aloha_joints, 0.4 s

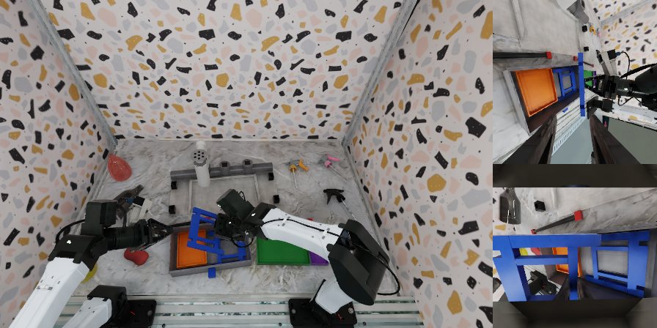R joints 51 89 58 -26 -12 59, 213 20 114, 17 55 -82, -2 -83 -56, 12. L joints -4 43 35 -45 46 -28, 181 167 186, 35 -75 -55, -6 -61 79, 44. Camera -128 -58 873, 64 -2 -77, -1 -100 1
[-0.078, 0.759, 0.615, -0.790, 0.805, -0.492, 0.48, 0.897, 1.552, 1.006, -0.448, -0.217, 1.033, 0.13]

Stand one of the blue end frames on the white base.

[-0.250, 0.727, 0.552, -0.563, 0.654, -0.788, 0.47, 0.897, 1.552, 1.006, -0.448, -0.217, 1.034, 0.00]
